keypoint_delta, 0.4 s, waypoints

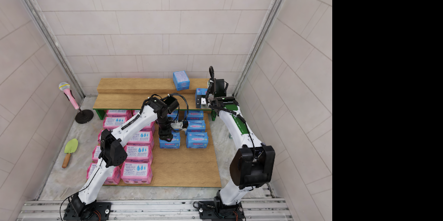R 219 620 576, 2 70 71, -100 -1 4, 92. L 11 738 441, 25 97 -2, 2 1 100, 74. Camera 860, -1 77 64, 100 1 0

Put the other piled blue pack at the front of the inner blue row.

R498505505506506493497504495 L500499500500500504501500495
